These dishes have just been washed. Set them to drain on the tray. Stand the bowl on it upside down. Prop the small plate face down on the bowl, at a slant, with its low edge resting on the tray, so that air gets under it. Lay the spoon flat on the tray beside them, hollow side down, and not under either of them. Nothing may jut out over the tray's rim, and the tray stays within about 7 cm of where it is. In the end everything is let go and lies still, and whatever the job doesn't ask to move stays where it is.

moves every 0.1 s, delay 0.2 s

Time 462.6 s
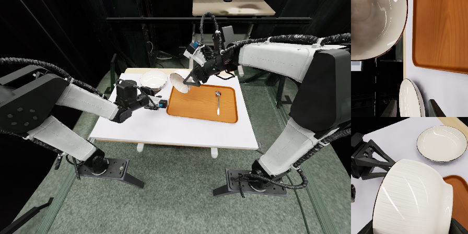C555 R514593366432566531542501591074 L475615372552542575495589454034

R531476537560511457490 L466522531476466510500
R519472534560510458490 L476528526479472508500
R507474530558509461490 L486525517485482506500
R500474527557510465490 L496517512491489503500
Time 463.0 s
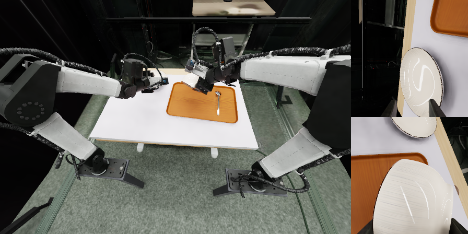C555 R521603368460570559530449581074 L469609389525553581508582444034

R493477524551510472490 L496514503493493502500
R488483522545510478490 L494516498493495502500
R489491520535510486490 L493519494492496503500
R492494516528510492490 L493520493492496503500
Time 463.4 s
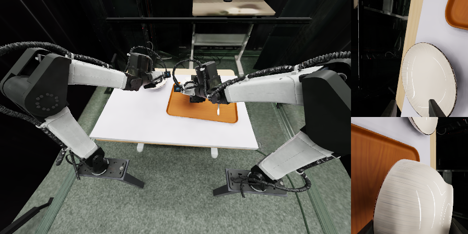C555 R514613366474558578500420560074 L469609394520553582512582444034

R499488516522510499490 L493520493492496503500
R503484516518510504490 L493520493492496503500
R507481515516511505490 L494518493492497503500
R508482515515511505490 L495513494494498503500
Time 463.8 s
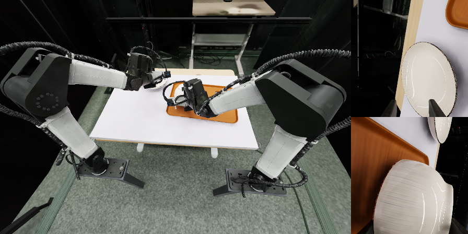C555 R509624366478554581488416553074 L469610394519555581512581442034

R510485512513511504490 L497508496496499502500
R511487511511511502490 L499503498
R512487509510510501490
R513492506508510500490
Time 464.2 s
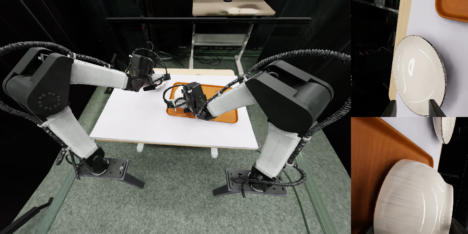C555 R509626366477553582489415552074 L467614392516560579512578438034

R514497504506510498490
R515501502504509497490
R515501502504509497490
R515501502504509497490
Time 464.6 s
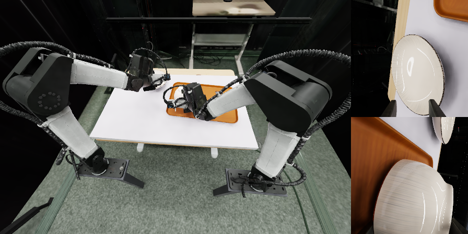C555 R509627366478553582489415552074 L467614392516560578511578438034

R515501502504509497490
R515501502504509497490
R515501502504509497490
R515500502504509497490
R515500503503509497490
R514500503503508497490
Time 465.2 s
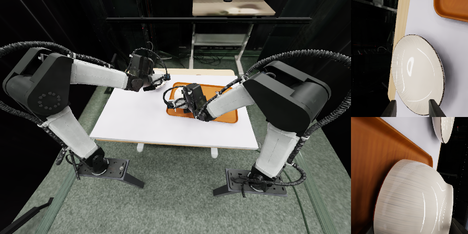C555 R509627366479552583489414551074 L467614392516560578511578438034

R511499503502507498490
R508499502501505499490
R504498502
R502498501
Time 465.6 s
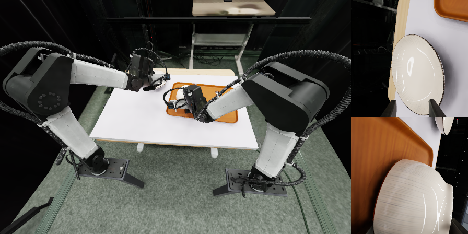C555 R512627367484550585490414549074 L467614392516560578511578438034

hold
R499498501
R499498501
R498498500
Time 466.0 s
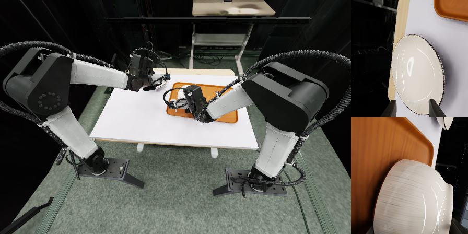C555 R513627367486550585491414549074 L467614392516560578511578438034

R498498500
R498498500
R499498501
R499498501
R498499500
R498498500500499500514 L491514495494492506500
R498499500500499500513 L481528490489483512500
R500498497500500501512 L480539489484479517500
R500494494 L480545487481477520500
R502494490 L488535494486483515500
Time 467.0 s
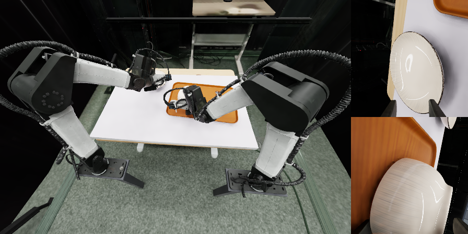C555 R513628366487552585490414551085 L467617392506565576511575435034

R503495485501501501500 L494523498491490510500
R504496480500500500500 L493513497495494506500
R506497478499501498500 L491508496496495504500
R510492474496502499500 L490507494497496503500
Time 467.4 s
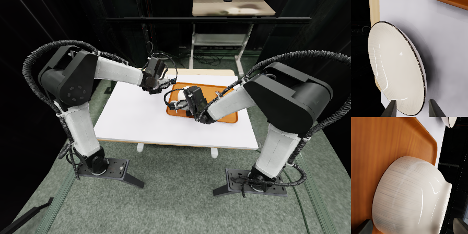C555 R514628363487552584490415551085 L468625393492571570510570430034

R513488471494504500500 L491507493497496503500
R523479468490510507500 L491507493497497503500
R533475466486516513500 L491507493497497503500
R549471465480525521500 L492507494497497503500
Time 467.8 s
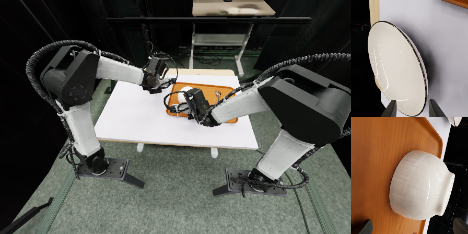C555 R516624356489557581492418557085 L468625393491571570511570430034

R561471463476531527500 L494506495497498502500
R567470465473535530500 L496505496
R563465466473536533500 L498503498
R556461467474536534500 L499502499
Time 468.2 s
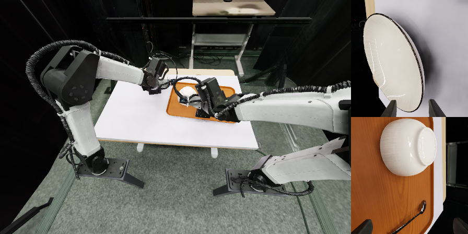C555 R534610348498568574528430565085 L466626392488573568511569428034

R554461465474536534500
R553462463475536533500
R551462462476536532500
R549460464479535530500
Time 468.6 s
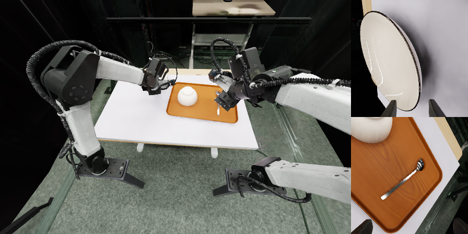C555 R555592345502580560574458553085 L466626392487573567511568428034

R546458466481535528500
R541462472485531525500
R535469478487528522500
R527477483490521517500
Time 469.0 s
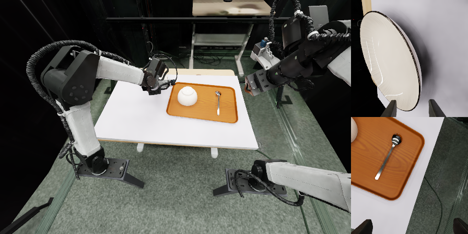C555 R577574339504587549597485518085 L466626392487573567511568428034

R522479489494517514500
R515483497499510509500
R511485503502506506500
R503492505502501504500
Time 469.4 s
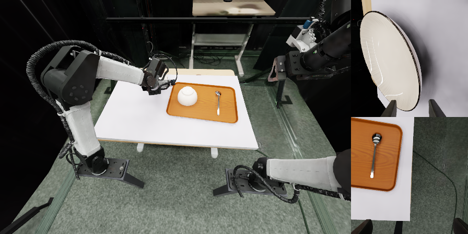C555 R589566336506590542600496494085 L466626392487573567511568428034

R498495505502499504500
R496498505502498504500
R496498505502498504500
R496498505502498503500
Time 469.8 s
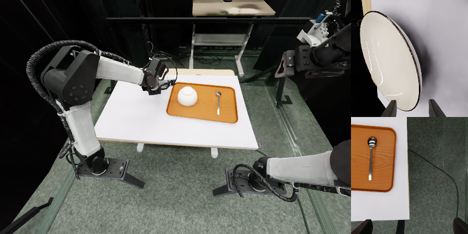C555 R591564337506590542600497491085 L466626392487573567511568428034

R496498505502498503500
R496498505502498502500
R497498504
R499498503
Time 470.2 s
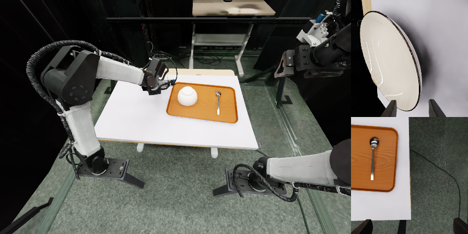C555 R590564337504590543600500492085 L466626392487573567511568428034

R500498502
R501499502
R501499502
R501499502
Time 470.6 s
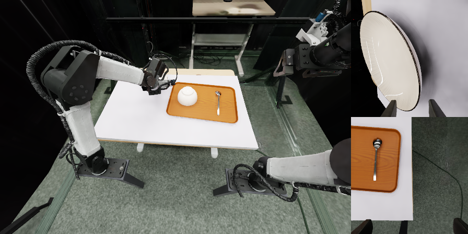C555 R590564337502590543600501493085 L466626392487573567511568428034

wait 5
L501503504501500499500
L503506507502501499500
L503509510
L503509511503501499500
L502508512503501499500
L501508514
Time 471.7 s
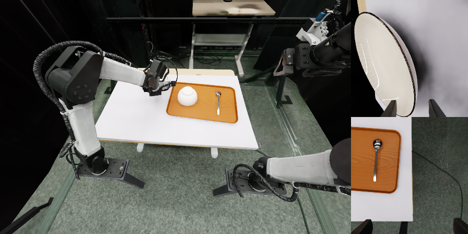C555 R590564338503590544600501493085 L466630392487573567510568427034

L498507513502500499500
L498506511501500499500
L500500510
L501498508
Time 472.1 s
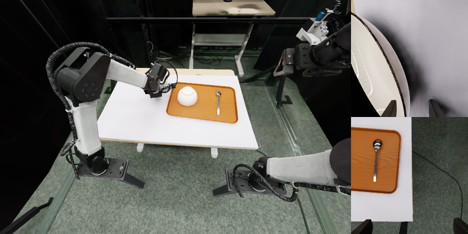C555 R590564338503590544600501493085 L466634394486573567510568427034

L501498507
L501498506
L501498506
L501498506
L502498506
L502498504
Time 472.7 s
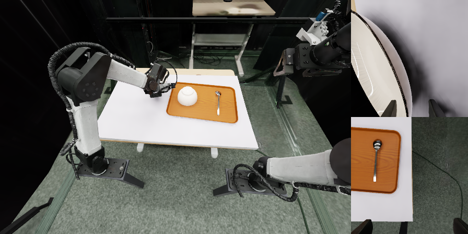C555 R590564338503590544600501493085 L465634395486573567510568428034

L503498502
L502498501
L502498501
L502498501
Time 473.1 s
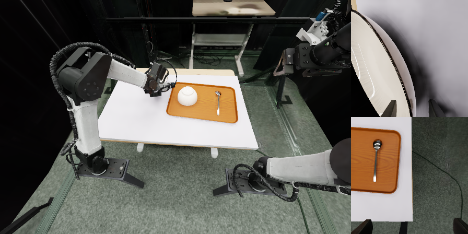C555 R590564338503590544600501493085 L465634396486573567510568428034

L501498501
L501498501
hold
hold
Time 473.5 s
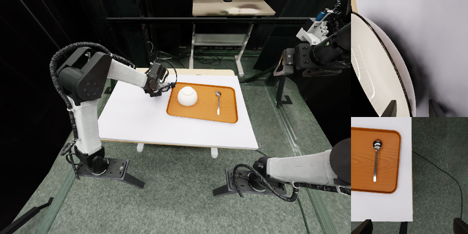C555 R590564338503590544600501493085 L466634396487573567510568428034

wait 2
L500499500501500500465
L500499500500500500465
L500499500500500500487
L500499500500500500494
L500499500500500500494
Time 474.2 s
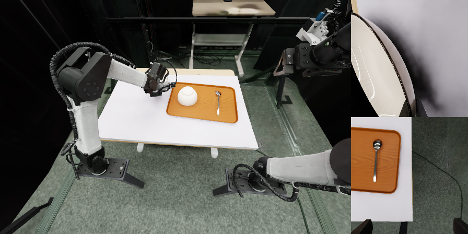C555 R590564338503590544600501493085 L466634396488573567510568428006

L500499500500500500494
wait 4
L503482503503498495494
L507465506505497491494
L517447503504496477494
L526429500504494463494
L536408496503493447494
L542393496504492438494
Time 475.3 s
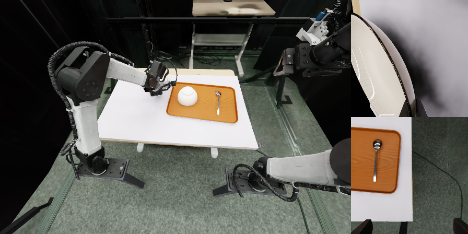C555 R590564338503590544600501493085 L469631395496577564519564425006

L546386495501493434494
L547387492498495433494
L548390488492499434494
L548392484489503435494
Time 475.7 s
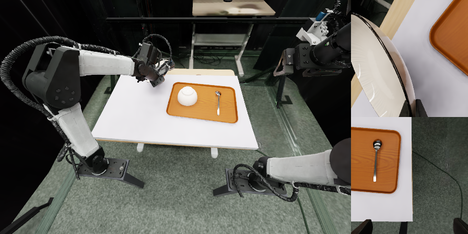C555 R590564338503590544600501493085 L479607393531571563556540427006

L549392481486506437494
L549390479484509437494
L548391477483512439494
L547390476482515440494
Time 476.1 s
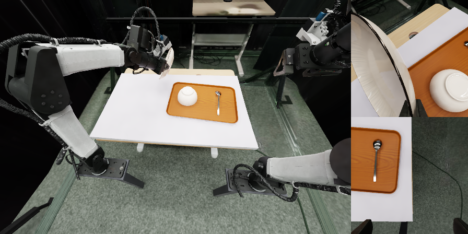C555 R590564338503590544600501493085 L492590389565557551567489427006

L544396475481517443494
L542404474479520445494
L539425474476522450494
L537446472473525454494
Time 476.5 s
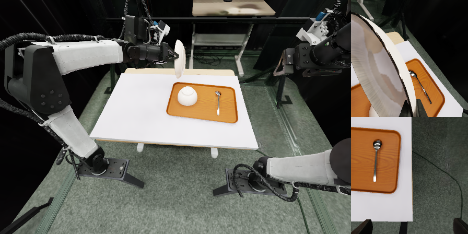C555 R590564338503590544600501493085 L504572384589529534545438436006

L531480473470526462494
L527506469468527468494
L521528473470524476494
L514538477474519482494
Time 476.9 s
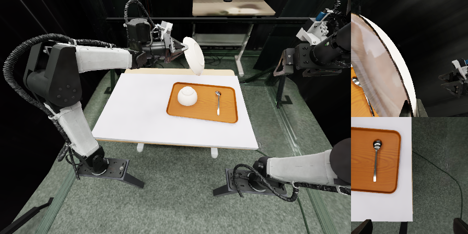C555 R590564338503590544600501493085 L514571381599501514507408461006

L508532484484513486494
L504525488492508489494
L502511491500504492494
L501505492505502494494
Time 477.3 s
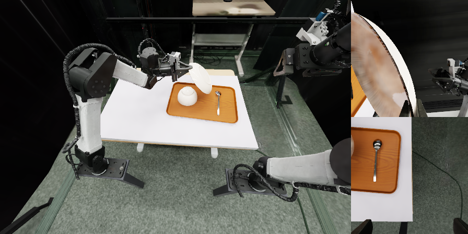C555 R590564338503590544600501493085 L518592379600494502494400493006

L501501492507501495494
L501503493507501495494
L502506493505501497494
L502506493503501498494
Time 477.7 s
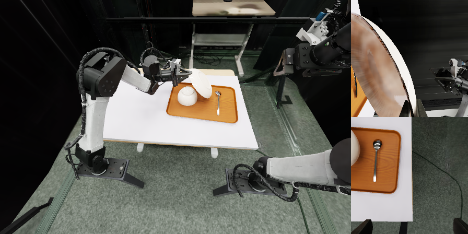C555 R590564338503590544600501493085 L519597379600492502492400494006

L501505492501501499494
L501505492500501499494
L501508491499502500494
L501511491498502501494
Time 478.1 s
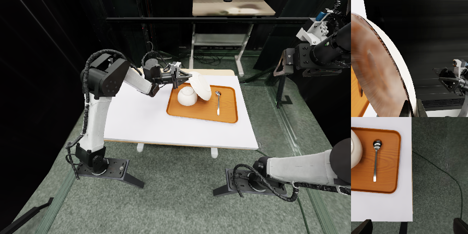C555 R590564338503590544600501493085 L519601379600493502493400496006

L501508491
L501504492
L502501493
L502500493
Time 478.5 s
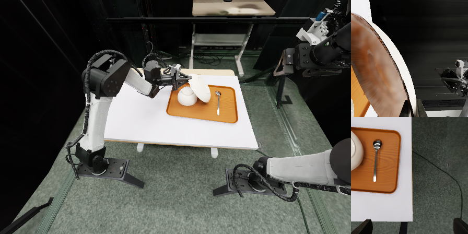C555 R590564338503590544600501493085 L518603379600495501495400498006

L502500493
L502500493
L501499493
L501498495
L500496497
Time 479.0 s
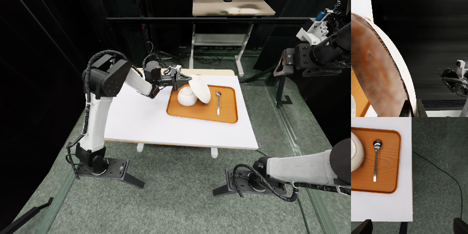C555 R590564338503590544600501493085 L519604378600495501495400500006

L500494499
L499495500
L499496500
L499497500
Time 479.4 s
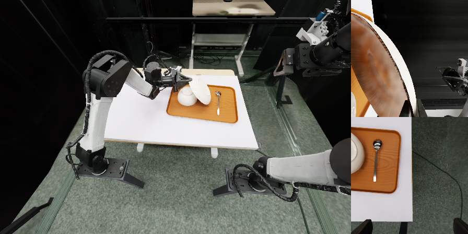C555 R590564338503590544600501493085 L519604377600495500495400499006

hold
hold
hold
L500495501501499499522
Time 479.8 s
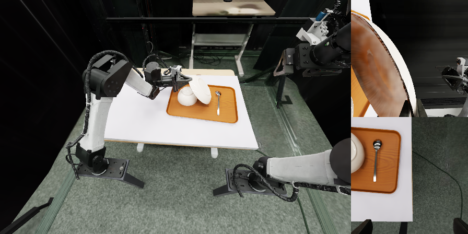C555 R590564338503590544600501493085 L519604377600494500494400498006

L500490502503499498522
L495495501502500501517
L491503500500501505500
L488508500499501507500
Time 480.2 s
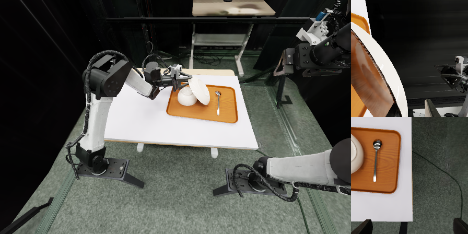C555 R590564338503590544600501493085 L519602377600492500492400495027

L485512499499500509500
L484514501498500510500
L485515501498499510500
L486515501498500510500
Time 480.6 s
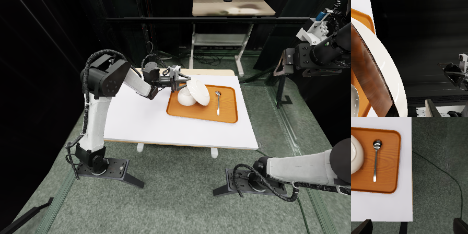C555 R590564338503590544600501493085 L516606376600497499497400495027

L485517500498500511500
L485518499497500511500
L485519498497500511500
L485518497496500511500
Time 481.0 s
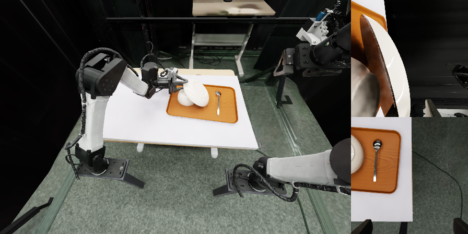C555 R590564338503590544600501493085 L513610377600505500505400495027

L484518497496501510500
L486512498497500508500
L487507499497500506500
L490502498497500504500
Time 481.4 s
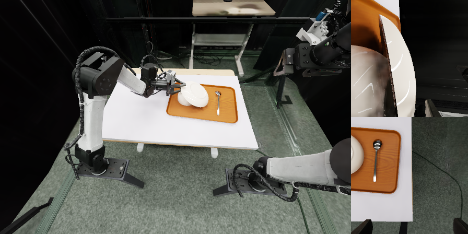C555 R590564338503590544600501493085 L510616377599513501513401496027

L492498497497500503500
L493498497497500503500
L494498497497501503500
L494498498497501503500
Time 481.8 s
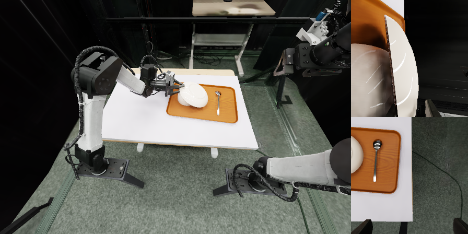C555 R590564338503590544600501493085 L509617377599514501514401496027

L494498498497500503500
L495499498497500502500
L496499498
L498502497
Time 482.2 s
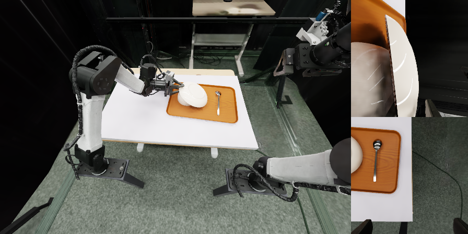C555 R590564338503590544600501493085 L508616377599515501515401497027

L499504497
L500503497
L500501498
L501500498
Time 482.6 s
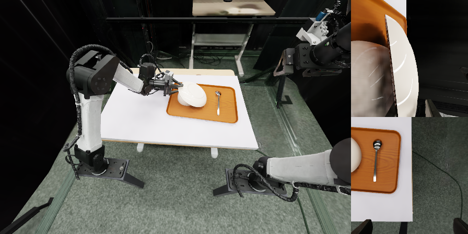C555 R590564338503590544600501493085 L507616377599516501516401499027

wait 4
L497500498501502500500
L493501496
L488503495500502500500
L484504496499502501500
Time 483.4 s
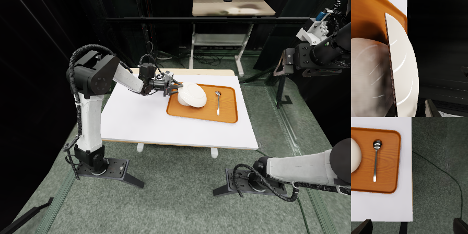C555 R590564338503590544600501493085 L507617376599516499516401498027

L478501497497502502500
L473499495495501503500
L469483493493501503500
L468468493493501502500
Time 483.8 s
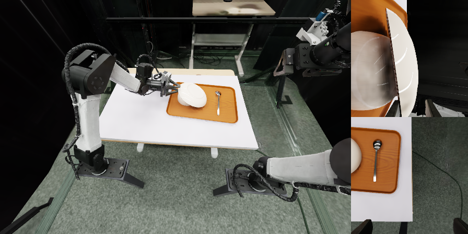C555 R590564338503590544600501493085 L501616375599517498517401499027

L471457496495500502500
L475455498496500502500
L483465504499499501500
L489473508501498500500
